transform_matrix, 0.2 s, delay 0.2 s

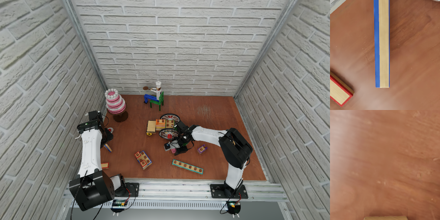R 230 -4 14, -15 42 -90, 94 34 0, 53. L 216 409 160, 15 21 -97, 77 -64 -1, 41. Camera -115 67 889, 62 0 -79, 1 -100 1
right matrix: -0.305 0.940 -0.151 0.230 0.842 0.340 0.418 -0.004 0.445 0.001 -0.896 0.014; gripper: 0.053
left matrix: 0.618 0.771 0.153 0.216 0.743 -0.637 0.206 0.409 0.256 -0.013 -0.967 0.160; gripper: 0.041

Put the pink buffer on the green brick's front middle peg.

right matrix: -0.298 0.941 -0.161 0.227 0.845 0.339 0.413 -0.007 0.443 -0.013 -0.896 0.021
left matrix: 0.618 0.771 0.153 0.215 0.743 -0.636 0.206 0.409 0.256 -0.014 -0.966 0.160; gripper: 0.040
